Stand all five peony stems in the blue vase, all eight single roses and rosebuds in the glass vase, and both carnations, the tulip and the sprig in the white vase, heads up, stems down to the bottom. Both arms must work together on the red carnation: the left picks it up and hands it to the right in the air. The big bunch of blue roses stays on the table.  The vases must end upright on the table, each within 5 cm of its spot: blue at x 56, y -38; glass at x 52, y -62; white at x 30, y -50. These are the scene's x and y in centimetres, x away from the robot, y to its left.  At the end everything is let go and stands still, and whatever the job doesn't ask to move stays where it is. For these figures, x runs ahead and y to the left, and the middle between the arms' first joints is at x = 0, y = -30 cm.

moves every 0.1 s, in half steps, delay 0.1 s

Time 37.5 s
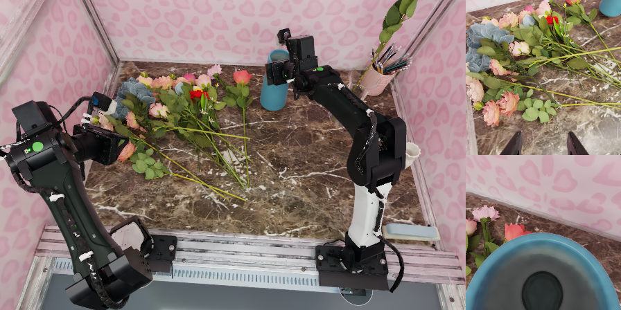C563 R539674419481564575597499525079 L433652342527573563591502458041

R486542499498490504490
R488548497496490502490
R488552495494490502490
R487552493494490502490
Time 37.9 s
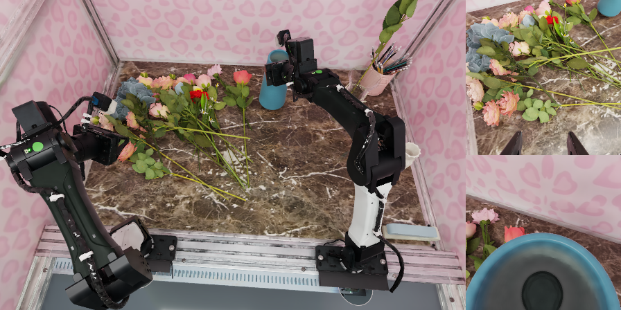C563 R538675420481562576597499525079 L433652342527573563591502458041

R488550495494490502490
R488546495494490502490
R488540495494490502490
R488536495494490502490
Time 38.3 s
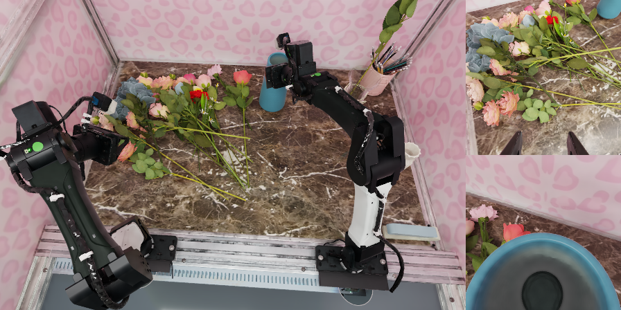C563 R538678419481562576597499525079 L433652342527573563591502458041

R488536495494490502490
R488538495494490502490
R489536493494490500490
R492528495494492500490
